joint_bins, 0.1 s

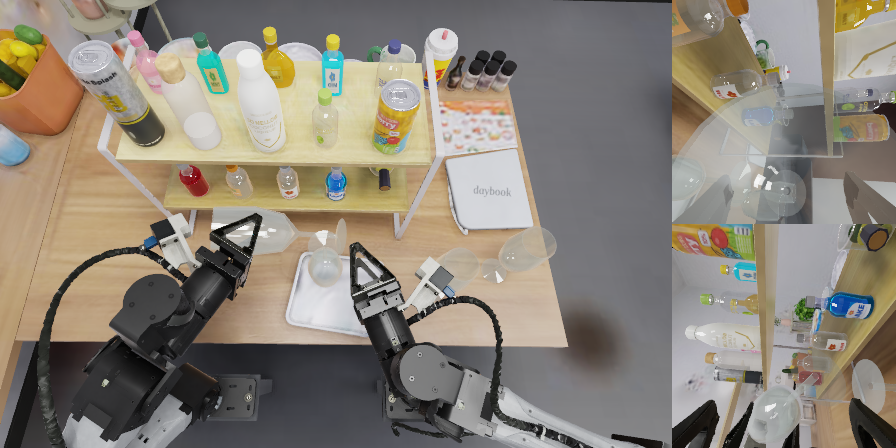R joints 67 32 24 9 45 83, 205 -57 303, 93 37 1, 5 -10 -99, 90. L joints -28 33 40 -20 0 -79, 241 104 308, 86 -45 -23, 12 -27 96, 76. Camera 46 -16 828, 38 -1 -93, 1 -100 2

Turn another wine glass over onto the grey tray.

127 127 129 127 128 133 246 121 132 123 142 126 122 189
